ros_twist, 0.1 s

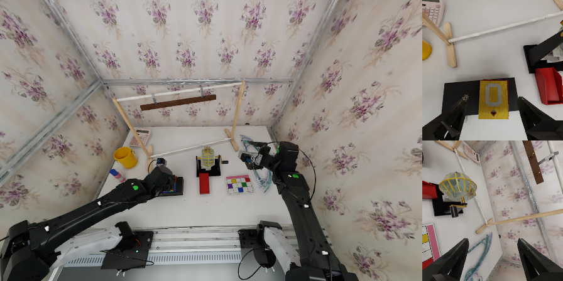R 317 -238 274, 76 54 -36, 55 -23 80, 79. L 246 162 133, 63 -1 -77, -2 -100 -1, 81. Camera -56 -60 791, 64 -2 -77, -2 -100 1

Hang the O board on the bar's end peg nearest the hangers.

right_twist: {linear: {x: 0.000, y: 0.000, z: 0.000}, angular: {x: 0.03, y: 0.01, z: 0.00}}
right_gripper: {position: 0.080}
left_twist: {linear: {x: -0.004, y: -0.001, z: -0.075}, angular: {x: 0.00, y: 0.00, z: 0.00}}
left_gripper: {position: 0.082}
